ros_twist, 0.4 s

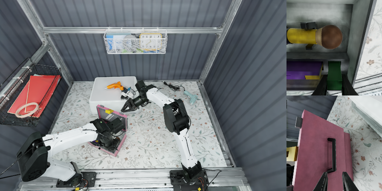R 349 60 145, -33 85 -41, 46 -23 -86, 23. L 148 126 65, 0 0 -100, -41 -91 0, 21. Camera -133 -60 867, 64 0 -77, -2 -100 -1

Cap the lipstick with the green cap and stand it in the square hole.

right_twist: {linear: {x: 0.000, y: 0.000, z: 0.000}, angular: {x: 0.00, y: 0.00, z: 0.00}}
right_gripper: {position: 0.022}
left_twist: {linear: {x: 0.002, y: -0.001, z: -0.004}, angular: {x: 0.00, y: 0.01, z: 0.00}}
left_gripper: {position: 0.036}
